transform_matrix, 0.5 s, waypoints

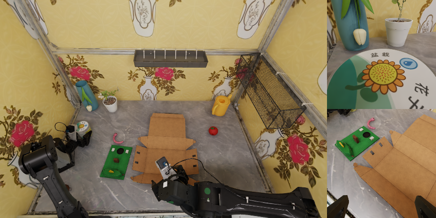R 145 -28 196, 62 45 -64, 59 -81 1, 88. L 466 447 39, 95 -29 -14, -29 -96 -1, 73. Camera -68 -16 845, 66 -2 -75, -2 -100 1
right matrix: 0.516 0.587 0.624 0.145 0.381 -0.810 0.446 -0.028 0.767 0.008 -0.642 0.196; gripper: 0.088
left matrix: 0.134 -0.294 0.947 0.466 -0.046 -0.956 -0.290 0.447 0.990 -0.005 -0.141 0.039; gripper: 0.073

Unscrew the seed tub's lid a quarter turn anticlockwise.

right matrix: 0.518 0.596 0.614 0.145 0.383 -0.803 0.457 -0.022 0.765 -0.002 -0.644 0.195
left matrix: 0.131 -0.292 0.947 0.467 -0.044 -0.956 -0.289 0.447 0.990 -0.004 -0.138 0.039; gripper: 0.032
